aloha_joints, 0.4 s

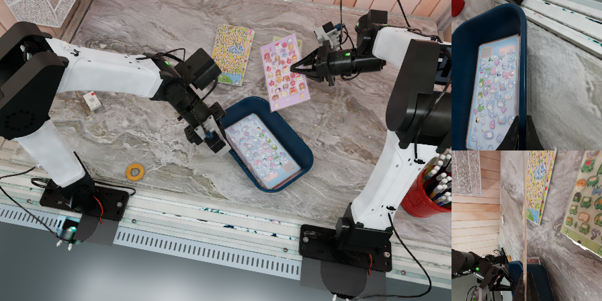R joints 2 116 80 -42 -63 4, 393 -138 109, 6 89 -44, 13 -45 -89, 1. L joints -42 96 53 -27 41 93, 174 -3 61, -26 -66 -71, -66 65 -37, 8. Camera -145 -60 725, 42 8 -91, 18 -98 0
[-0.737, 1.676, 0.920, -0.465, 0.719, 1.625, 0.08, 0.040, 2.020, 1.393, -0.733, -1.101, 0.075, 0.01]

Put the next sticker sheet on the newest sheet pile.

[-0.730, 1.683, 0.913, -0.436, 0.674, 1.608, 0.00, 0.016, 2.189, 1.422, -0.227, -1.128, 0.501, 0.00]
